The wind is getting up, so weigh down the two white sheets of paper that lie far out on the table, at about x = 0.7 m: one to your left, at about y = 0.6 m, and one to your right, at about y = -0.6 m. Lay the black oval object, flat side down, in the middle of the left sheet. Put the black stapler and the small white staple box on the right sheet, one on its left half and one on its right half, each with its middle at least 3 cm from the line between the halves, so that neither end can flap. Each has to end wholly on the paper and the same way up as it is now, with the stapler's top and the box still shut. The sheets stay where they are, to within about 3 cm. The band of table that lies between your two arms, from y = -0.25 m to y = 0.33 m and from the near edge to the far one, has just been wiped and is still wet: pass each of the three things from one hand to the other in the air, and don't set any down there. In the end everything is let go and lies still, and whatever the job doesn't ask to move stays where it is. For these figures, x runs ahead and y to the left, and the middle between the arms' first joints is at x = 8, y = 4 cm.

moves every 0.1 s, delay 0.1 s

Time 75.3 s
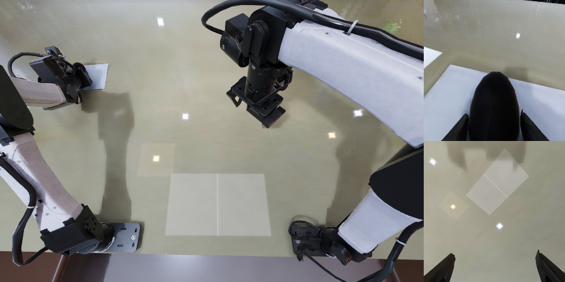C567 R527604313507600505569499428090 L361634383466545583592500538056

L496507499501497499490
L496506499501497499490
L496506499501497499490
L496507498500497499490
L496507498500497499490
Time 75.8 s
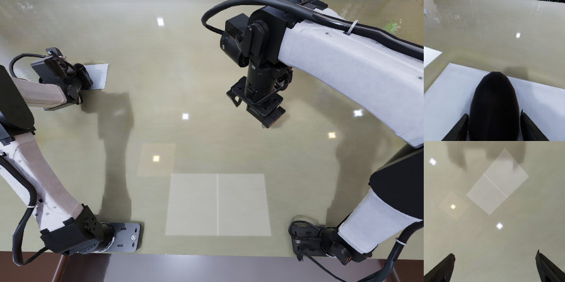C567 R527604313507600505569499428090 L361635383466545583592500538056

L497506498
L498503499
hold
hold
hold
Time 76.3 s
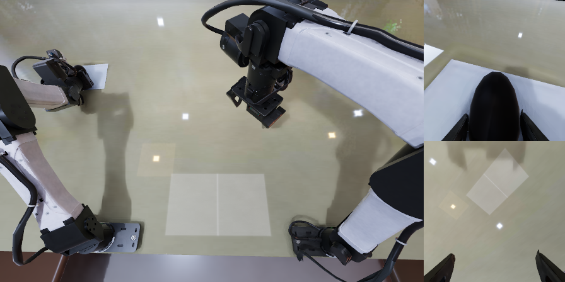C567 R527604313506600504569499428090 L360636382464545582591499541056

hold
hold
L500500500500500500522
L500500500500500500522
L500501500500500500514
hold
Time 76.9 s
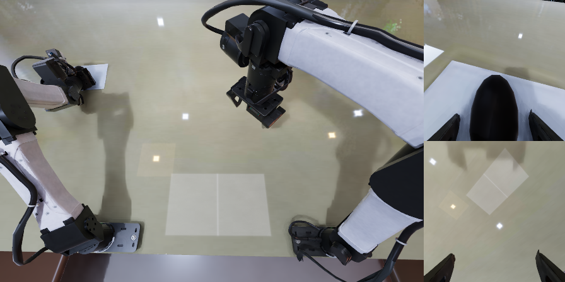C567 R527604313506600504569499428090 L360636383464544582591499541076

hold
L501502499
L501496499
L501490499
L503480494
L505470489
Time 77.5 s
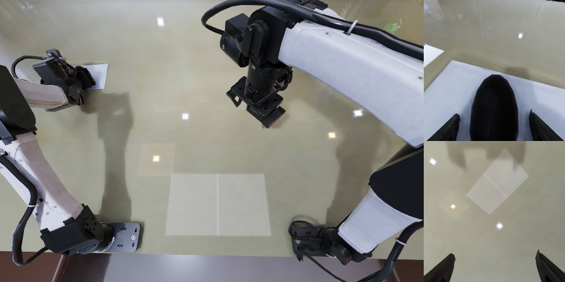C567 R527604313506600504569499428090 L360636382464545582591499541076

L508461481
L512458475
L513462471
L514469469
L512475473501501500515
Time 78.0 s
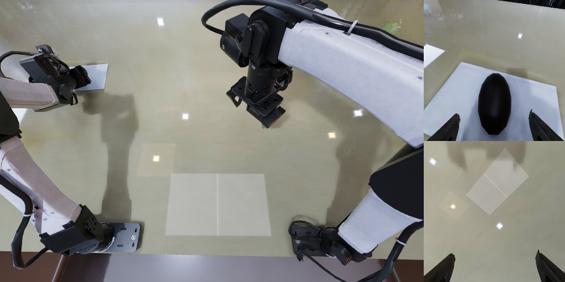C567 R527604313506600504569499428090 L363627375464545582591499541076

L510478478501501500515
L507483485501501500508
L506487490
L505490493
L505491493
